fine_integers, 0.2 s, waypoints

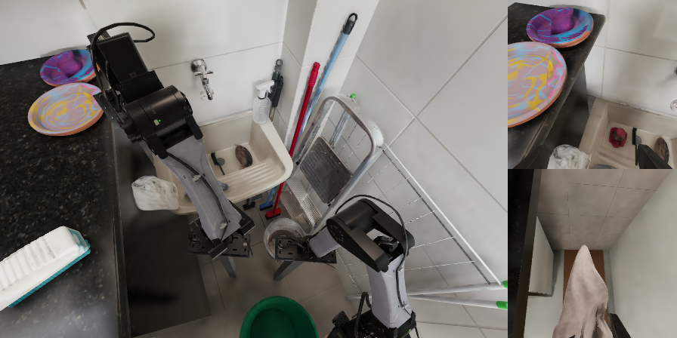R -268 -188 263, -42 58 -70, -83 -56 4, 22. L 183 314 707, 65 59 -49, 67 -74 0, 69. Camera -182 39 1055, 51 1 -86, 6 -100 2
-26756,-18792,26253,-23059,12571,9987,2196,18266,31427,70672,-22718,-8790,-13317,6881

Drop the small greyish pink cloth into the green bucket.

-26975,-17363,26461,-22309,12130,10302,1706,18256,31432,70695,-22710,-8773,-13318,6930
